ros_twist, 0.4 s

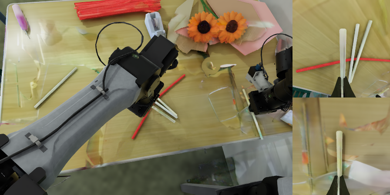R 254 -398 13, 2 0 -100, 1 -100 0, 5. L 310 -43 74, 11 -18 -98, 70 -69 20, 5. Camera 119 36 621, 34 -14 -93, -18 -98 9

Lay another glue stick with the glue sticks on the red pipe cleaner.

right_twist: {linear: {x: -0.001, y: -0.001, z: 0.050}, angular: {x: 0.00, y: 0.00, z: 0.00}}
right_gripper: {position: 0.000}
left_twist: {linear: {x: -0.002, y: 0.001, z: 0.000}, angular: {x: 0.00, y: 0.00, z: 0.00}}
left_gripper: {position: 0.000}
